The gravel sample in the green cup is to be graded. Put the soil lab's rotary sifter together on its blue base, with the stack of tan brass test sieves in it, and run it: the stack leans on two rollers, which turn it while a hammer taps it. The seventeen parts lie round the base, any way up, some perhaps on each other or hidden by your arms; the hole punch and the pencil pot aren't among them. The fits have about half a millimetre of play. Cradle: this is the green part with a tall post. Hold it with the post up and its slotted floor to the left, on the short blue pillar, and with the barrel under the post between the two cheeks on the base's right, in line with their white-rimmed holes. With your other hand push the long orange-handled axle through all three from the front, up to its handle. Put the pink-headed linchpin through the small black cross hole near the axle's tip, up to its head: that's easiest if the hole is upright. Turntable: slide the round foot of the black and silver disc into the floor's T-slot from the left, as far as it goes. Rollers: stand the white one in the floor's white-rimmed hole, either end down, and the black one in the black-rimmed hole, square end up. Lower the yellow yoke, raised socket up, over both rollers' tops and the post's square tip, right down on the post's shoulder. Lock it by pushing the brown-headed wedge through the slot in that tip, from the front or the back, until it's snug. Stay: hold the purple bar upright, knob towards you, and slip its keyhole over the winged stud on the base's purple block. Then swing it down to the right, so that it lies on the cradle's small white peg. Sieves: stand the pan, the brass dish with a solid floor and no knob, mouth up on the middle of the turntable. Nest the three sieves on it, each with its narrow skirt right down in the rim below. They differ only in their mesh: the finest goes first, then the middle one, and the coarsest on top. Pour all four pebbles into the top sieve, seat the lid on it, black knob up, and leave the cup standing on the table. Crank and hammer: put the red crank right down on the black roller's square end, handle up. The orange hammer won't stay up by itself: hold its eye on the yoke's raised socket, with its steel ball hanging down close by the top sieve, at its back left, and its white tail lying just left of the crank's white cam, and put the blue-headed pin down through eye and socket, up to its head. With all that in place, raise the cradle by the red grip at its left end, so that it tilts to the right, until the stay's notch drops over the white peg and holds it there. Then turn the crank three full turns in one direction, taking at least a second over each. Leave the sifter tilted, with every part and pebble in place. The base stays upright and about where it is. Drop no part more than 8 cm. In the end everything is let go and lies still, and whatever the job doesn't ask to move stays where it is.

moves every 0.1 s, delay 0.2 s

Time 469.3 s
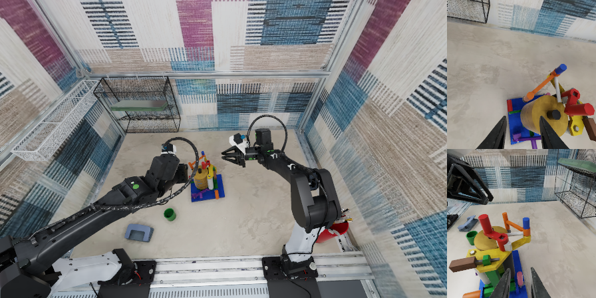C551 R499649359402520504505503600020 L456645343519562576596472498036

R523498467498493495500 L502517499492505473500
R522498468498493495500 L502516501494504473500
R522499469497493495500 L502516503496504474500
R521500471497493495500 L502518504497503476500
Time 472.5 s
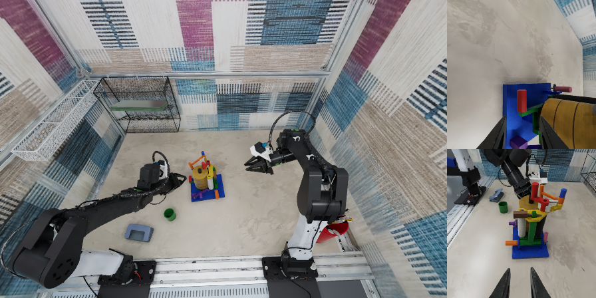C551 R521647343408537490489501599020 L451679347553561559570429510036

hold
R500498500 L503504505
L507507511
L510511514
R500498500 L511509517
R500498501 L511500518504499500500
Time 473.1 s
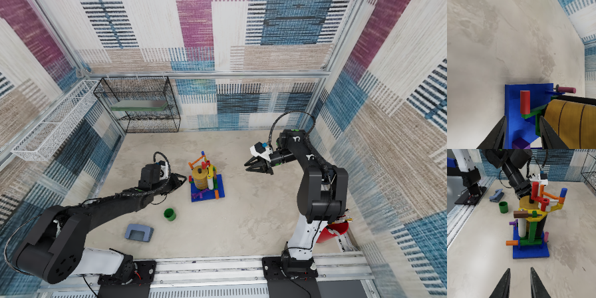C551 R521647343408537490490502599020 L451682347553563557570430512036

L511495518505499499500
R500498501 L510494517505499499500
R500498501 L509496516504499500500
L508497515503499500500
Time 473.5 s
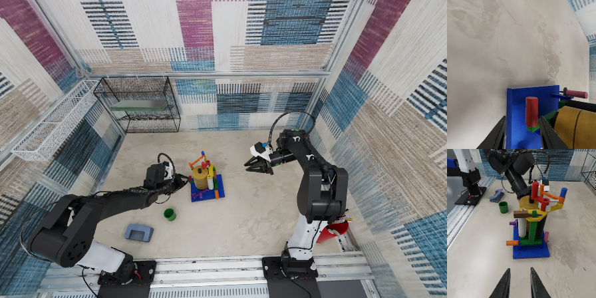C551 R521647343408537490490502599020 L454686350553563557570430512036

L508498513
L508499513
L507497511
L506495510
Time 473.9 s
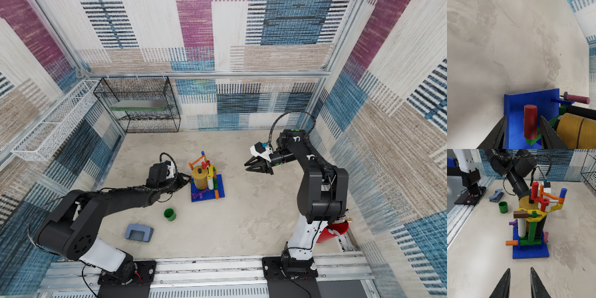C551 R521647343408537490490502599020 L455687351553563557570429512036

L504493510
L504493509
L504494508
L503496506
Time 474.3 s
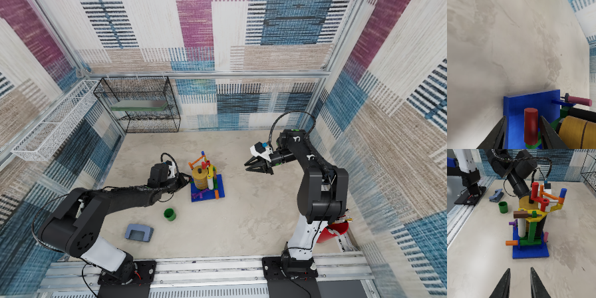C551 R521647343408537490490502599020 L456687352553562557570429512036

L501498503
L500500502
hold
L500500500499500500464
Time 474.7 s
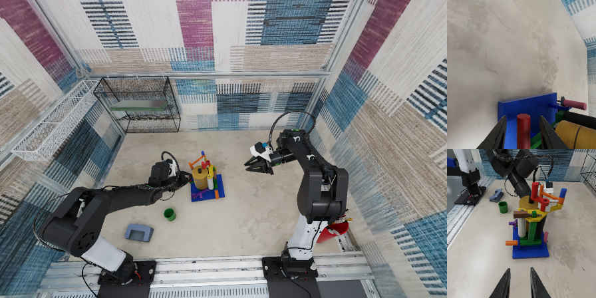C551 R521647343408537490490502599020 L457686354553561559570429511036

L500501499499500500464
L500501499499500500485
L500501499499500500487
L500501499499500500487
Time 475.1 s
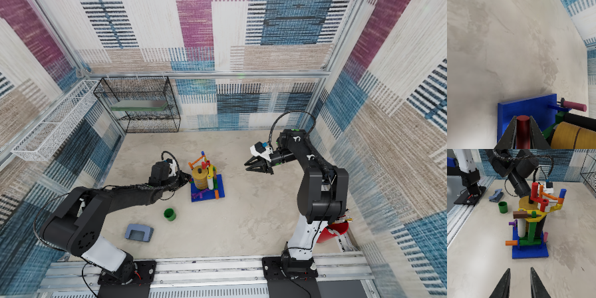C551 R521647343408537490490501599020 L457686354553561559570429511013

L500501499499500500487
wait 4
L500496499
L500492498499500501490
L501487498
L501482499
L502476499
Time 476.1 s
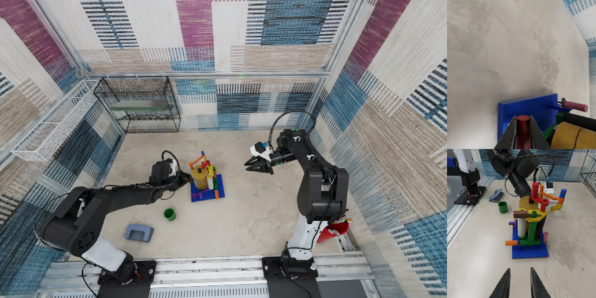C551 R521647343408537490490501599020 L457686354552563558571430512014

L504471500
L506467501502499496490
L507463502502499495490
L510461502503499494490
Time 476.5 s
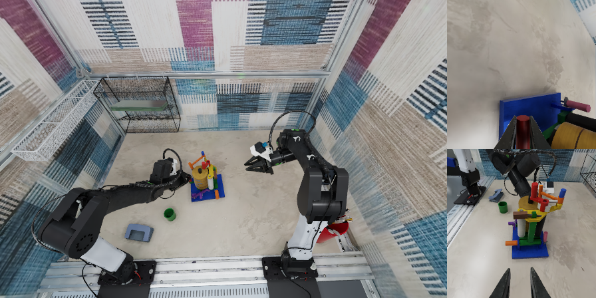C551 R521647343408537490490501599020 L457686354549566556574434513013

L512459502503499493490
L513460503504499492490
L514460503504499491490
L515462504504499491490
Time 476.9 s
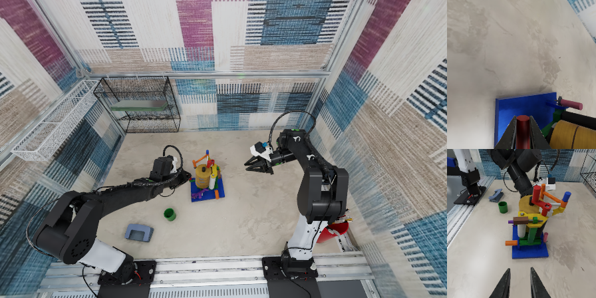C551 R521647343408537490490501599020 L457682354547568556576436514013

L515463504504499491490
L516464504504499490490
L516464504505499490490
L517463504505499489490
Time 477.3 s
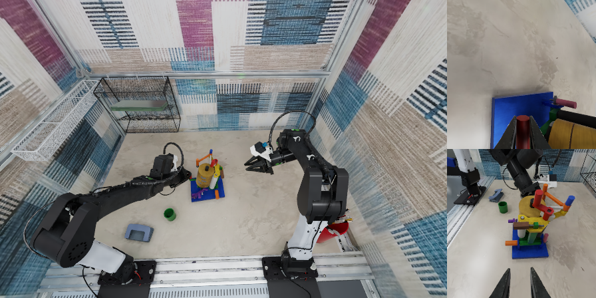C551 R521647343408537490490501599020 L458679354546569556577437514013

L518462505505500489490
L518463505505500488490
L517465505505500488490
L516467504505500488490
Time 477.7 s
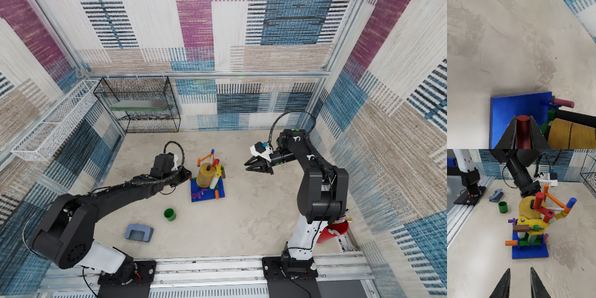C551 R521647343408537490490501599020 L458678354545570556577438514013

L516468504505499488490
L516468504505499488490
L516468504505500488490
L515471504505500489490
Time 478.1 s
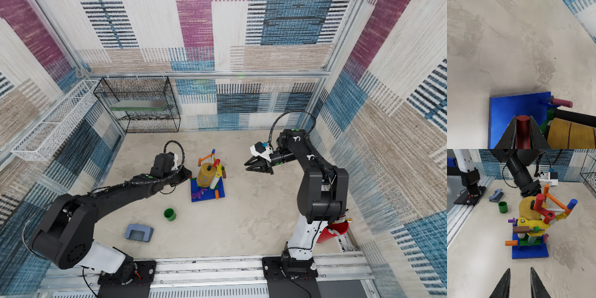C551 R521647343408537490490501599020 L458677354545569556577438514013

L512478505504500491490
L507489504503500495490
L499502503
L498502503
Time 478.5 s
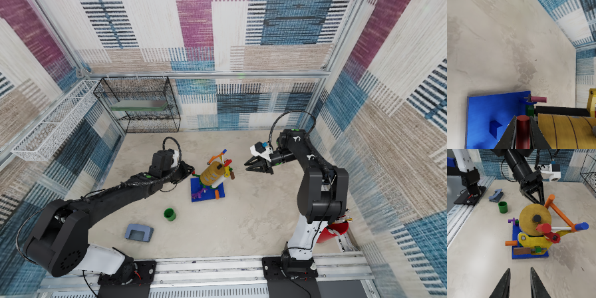C551 R521647343408537490490501599020 L463669355552562558570430513013

L498502503
L498502503
L498502503
L498502503
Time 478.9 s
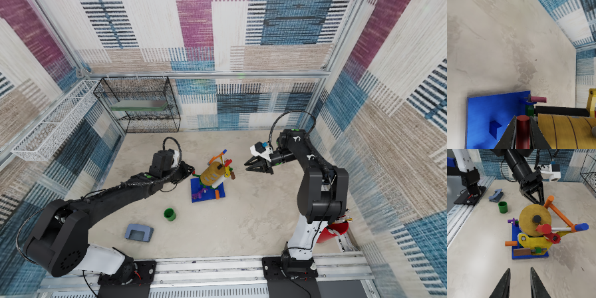C551 R521647343408537490490501599020 L463669355552562558570430513013

L498502503
L498502502
L498502502
L498502502
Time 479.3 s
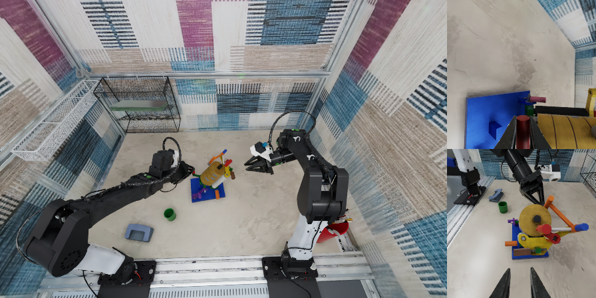C551 R521647343408537490490501599020 L463669355553562558569429512013

L498502502
L497503502
L496505501
L496505501
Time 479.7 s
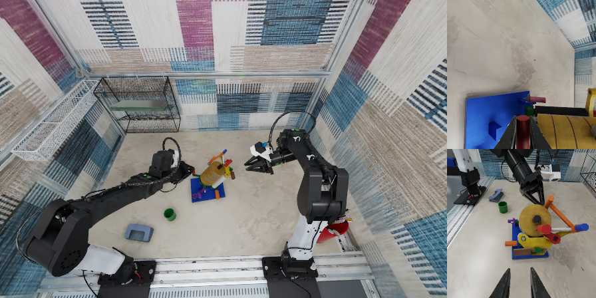C551 R521647343408537490490501599020 L463669355553561558569429512013

L496505501
L496504501
L497504500
L497505500
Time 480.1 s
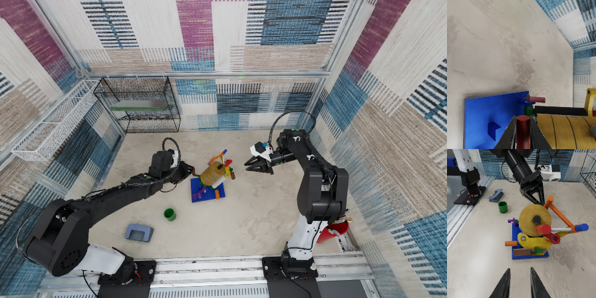C551 R521647343408537490490501599020 L463669355554561558568428511014

L497505500
L497505500
L498504500
L498504500
L497504500
L497504500
L498504500
L498504500
L498504500
L498504500
L498503500
L498503500
L498503500
L498503500
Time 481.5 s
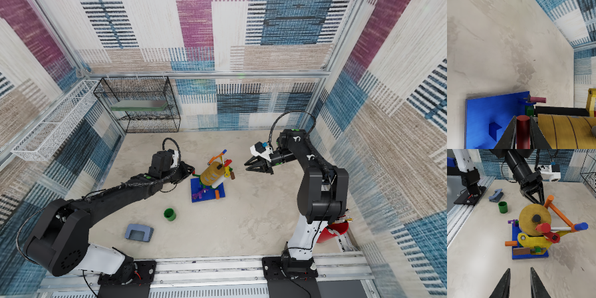C551 R521647343408537490490501599020 L463669355554561558569428511014

L498503500499500501523
L499503500499500501523
L499503499499500501519
L498507492494500501500
L498509490493500501500
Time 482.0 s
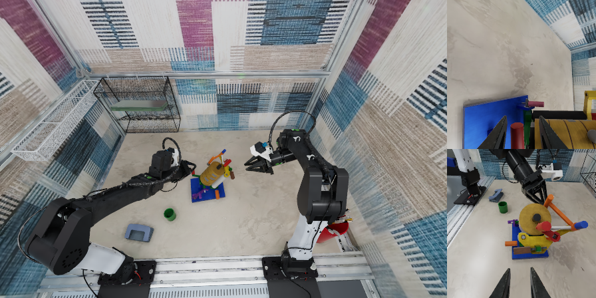C551 R521646343408537490490501599020 L463668357554558562569428507035

L498510490492500501500
L499508491493500500500
L499506492494500500500
L500503495496499499500
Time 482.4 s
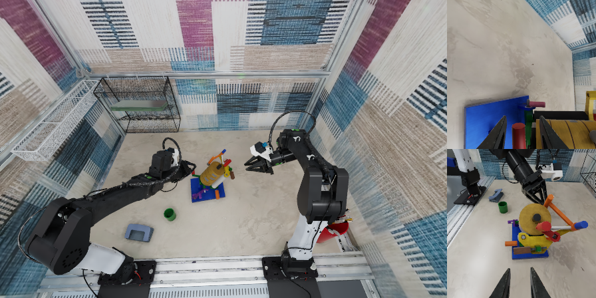C551 R521646343408537490490501599020 L463669357553559561570429508035

L500500497
L500498499
L500497500
L501496500
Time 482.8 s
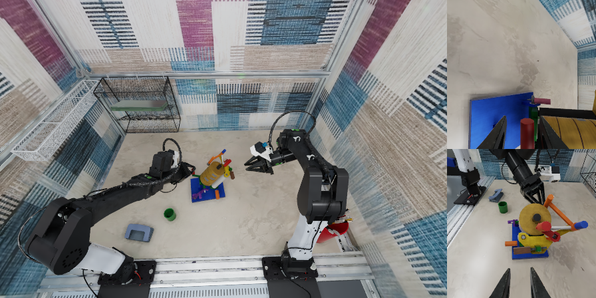C551 R521646343408537490490501599020 L462671355552562558570430512035

L501496500
L501496500
L500497501
L500498501
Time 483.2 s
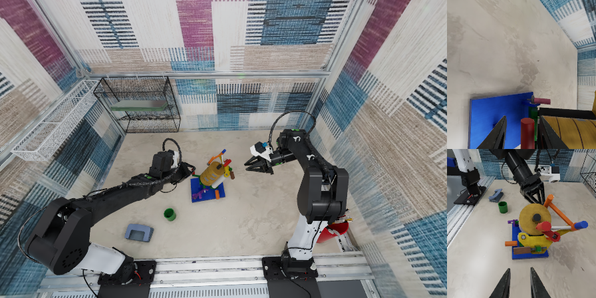C551 R521646343408537490490501599020 L462670355552562559570430513035

hold
hold
R498499504496506501516 L494494491500501501500
R497498508492513501516 L488488483499501501500
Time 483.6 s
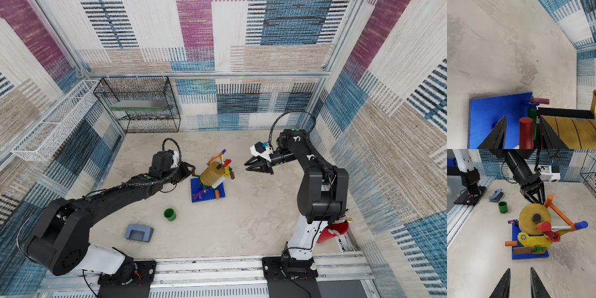C551 R521646343408537490490501599020 L462670355552562559570430512035

R495497508489518502510 L483482478
R495495508489519503500 L481487478499501501500
R495495510491516503500 L483498481497501502500
R495496511490517504500 L489511485495501503500
